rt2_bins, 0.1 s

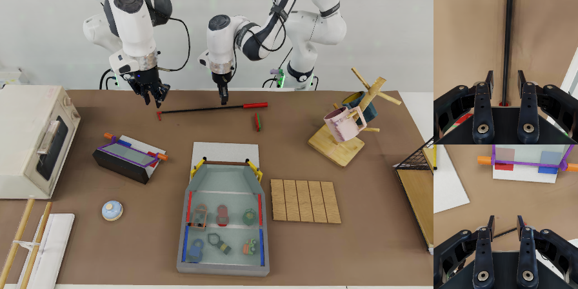R 410 -209 210, 0 0 -100, -33 -94 1, 35. L 250 33 63, -1 7 -100, -99 -14 0, 35. Camera 1060 -9 886, -58 1 -82, 1 100 1

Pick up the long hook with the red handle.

0 128 128 128 128 128 128 152 128 128 128 128 129 127 154
